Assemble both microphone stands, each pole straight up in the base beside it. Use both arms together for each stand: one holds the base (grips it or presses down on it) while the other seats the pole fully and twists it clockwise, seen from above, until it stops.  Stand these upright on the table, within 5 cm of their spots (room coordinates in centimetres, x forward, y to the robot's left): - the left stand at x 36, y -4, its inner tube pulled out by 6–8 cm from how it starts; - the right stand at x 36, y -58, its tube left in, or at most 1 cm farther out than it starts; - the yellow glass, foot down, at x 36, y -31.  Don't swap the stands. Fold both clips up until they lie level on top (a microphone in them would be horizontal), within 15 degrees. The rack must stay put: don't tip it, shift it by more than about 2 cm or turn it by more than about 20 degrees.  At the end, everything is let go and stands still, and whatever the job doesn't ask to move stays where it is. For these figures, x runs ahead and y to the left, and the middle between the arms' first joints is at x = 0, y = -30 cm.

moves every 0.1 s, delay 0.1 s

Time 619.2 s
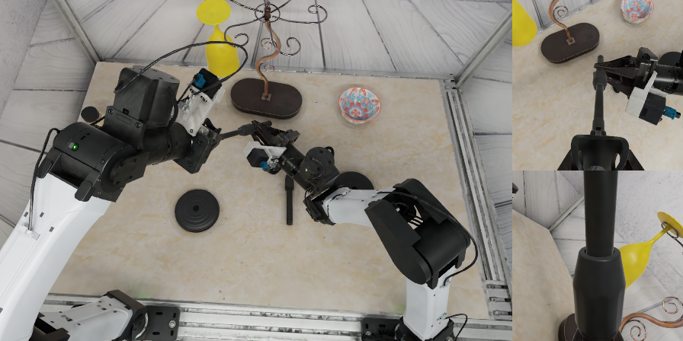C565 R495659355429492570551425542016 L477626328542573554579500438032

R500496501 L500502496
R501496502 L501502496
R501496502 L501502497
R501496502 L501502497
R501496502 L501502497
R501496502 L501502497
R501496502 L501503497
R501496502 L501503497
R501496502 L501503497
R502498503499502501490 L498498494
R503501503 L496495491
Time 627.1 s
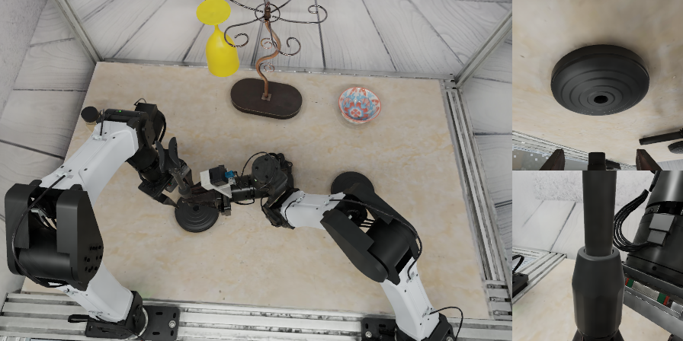C565 R458671313401498484484494598016 L456686319538590477556498583053

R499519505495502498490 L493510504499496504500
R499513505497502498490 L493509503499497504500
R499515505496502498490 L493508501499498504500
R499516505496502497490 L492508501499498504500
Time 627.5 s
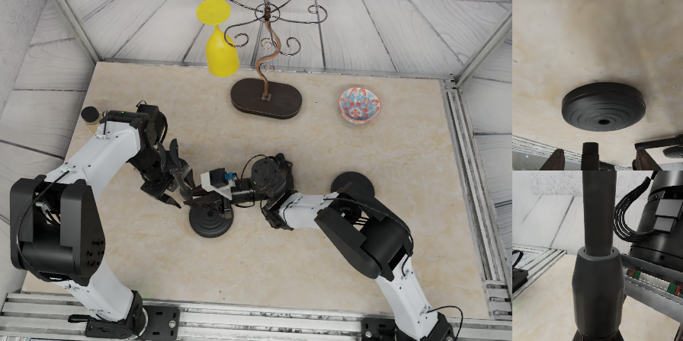C565 R458672314401498484484495599016 L456686320538590478554498584053

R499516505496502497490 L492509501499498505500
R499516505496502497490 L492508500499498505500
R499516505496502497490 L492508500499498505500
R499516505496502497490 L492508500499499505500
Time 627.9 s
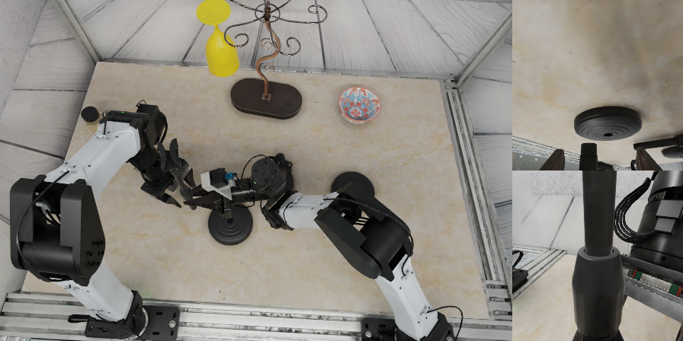C565 R458672314401498484484495599016 L456686320538590478553498585053

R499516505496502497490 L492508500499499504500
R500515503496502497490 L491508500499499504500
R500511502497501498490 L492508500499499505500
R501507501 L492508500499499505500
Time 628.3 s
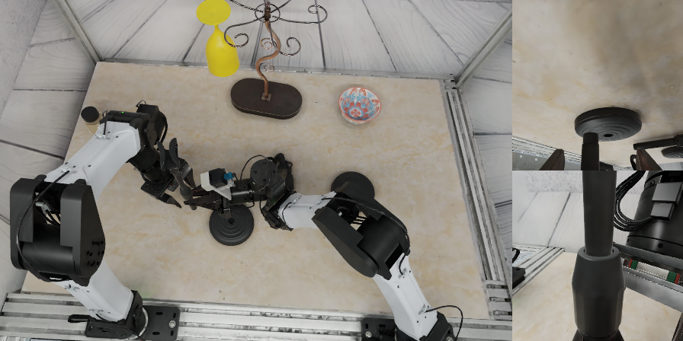C565 R457674314401499485485497599016 L456686320539590478553498585053

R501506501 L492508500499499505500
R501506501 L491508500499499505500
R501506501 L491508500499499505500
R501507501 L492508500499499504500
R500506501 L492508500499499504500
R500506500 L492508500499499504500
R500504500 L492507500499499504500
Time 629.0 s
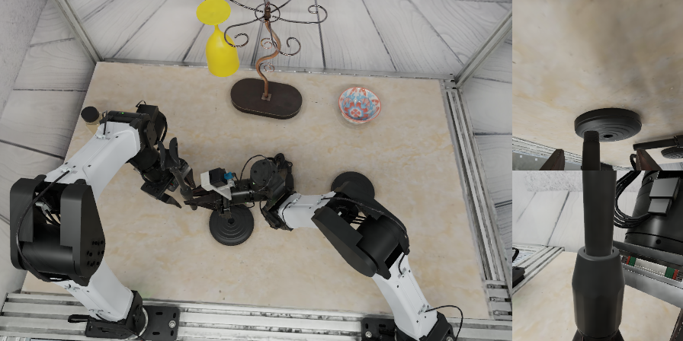C565 R457675315401499486486498599016 L456687320539590479553497585053

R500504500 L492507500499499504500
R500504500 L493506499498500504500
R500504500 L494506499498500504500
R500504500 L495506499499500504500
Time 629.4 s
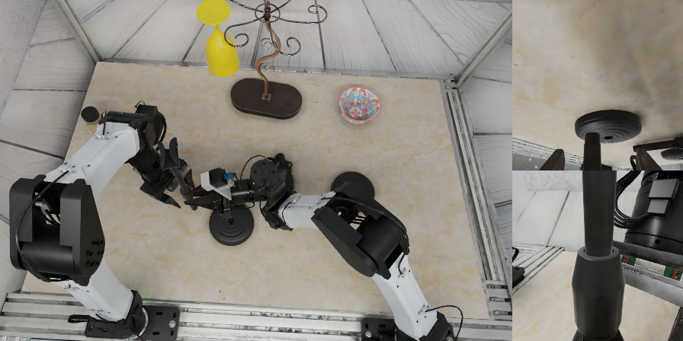C565 R457675315401499486486498599016 L455687320538590478553498585053

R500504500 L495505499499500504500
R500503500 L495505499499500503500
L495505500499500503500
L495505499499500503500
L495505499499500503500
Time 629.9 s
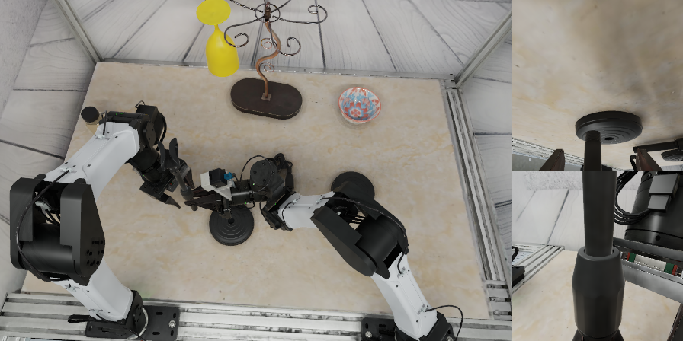C565 R457676315401499486486499599016 L455687320538590478553498585053

R506500498500500498490 L501505497499500503500
R511501496500501497490 L506506495499500503500
R525501490500501497490 L520508490499501503500
R537496484501502498490 L533508485499502502500
R544485481504502501490 L544510482499502501500
R546474481508501504490 L548510482500501500500
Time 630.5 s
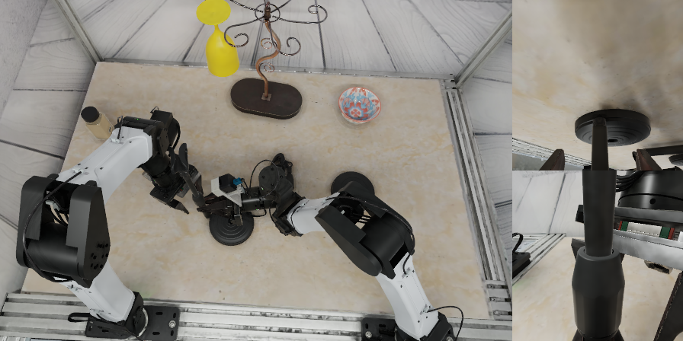C565 R465683312401506489489507599016 L462690316535590475555502583053

R538471483509500506490 L543512487501499498500
R530474483509499506490 L536514491501497497500
R518479486508498505490 L525516496501496497500
R511482487507497504490 L518518499500497497500
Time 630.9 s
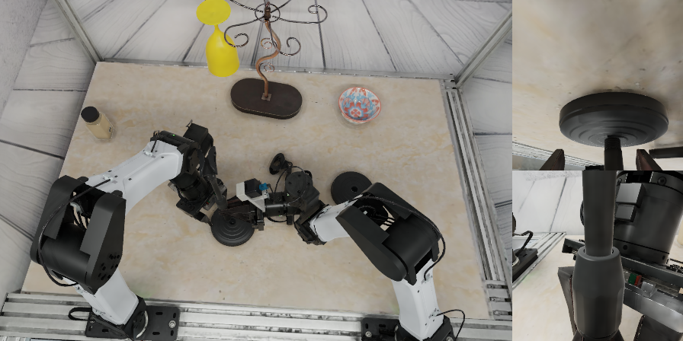C565 R478680310400505493493505600016 L476695310536589473557502582053

R506481490507497504490 L509521500500498499500
R504481492507497503490 L503524500499499502500
R504482493506497503490 L492527500500499507500
R503483493506498503490 L484530501502500512500
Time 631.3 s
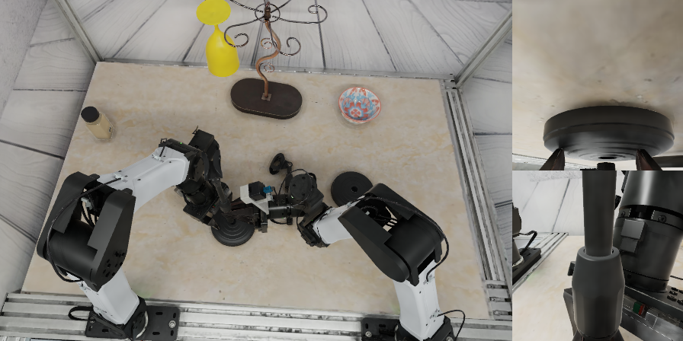C565 R479680309400505492492504600016 L478699310539588473556501583053

R500485496505498503490 L476531507503500514500
R497485498505498503490 L468533513504500517500
R489485504505498503490 L460533519505500517500
R481485510505498503490 L454533526505501517500
